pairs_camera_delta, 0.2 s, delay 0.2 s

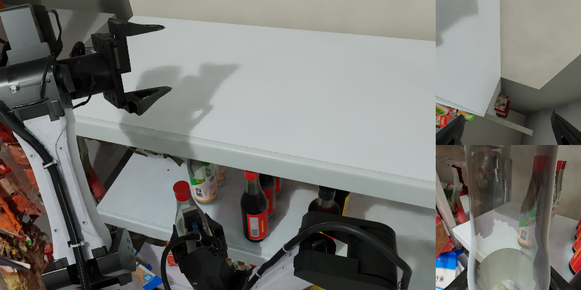R -57 172 854, -29 -58 76, 95 -29 14, 66. L -92 -133 620, 82 -31 48, -7 -89 -45, 91. Camera 867, -11 -70 -71

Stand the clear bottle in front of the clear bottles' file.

R: position x=-7 y=-21 z=-19 rotation rx=+1.1 ry=-4.0 rz=+5.1 grip=-41 | L: position x=-9 y=+0 z=+28 rotation rx=-3.6 ry=-2.9 rz=-1.0 grip=+1
